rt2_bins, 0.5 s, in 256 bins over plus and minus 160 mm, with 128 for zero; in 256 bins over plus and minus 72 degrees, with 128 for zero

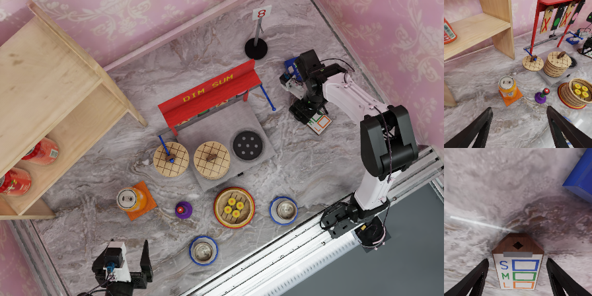R 332 -351 21, -4 0 -100, 26 -97 -1, 80. L 239 260 240, 73 -46 -51, -53 -85 0, 76. Camera 186 39 1144, 15 -9 -98, -51 -86 0

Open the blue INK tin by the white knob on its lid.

0 143 125 145 134 85 110 120 128 128 128 128 128 128 46
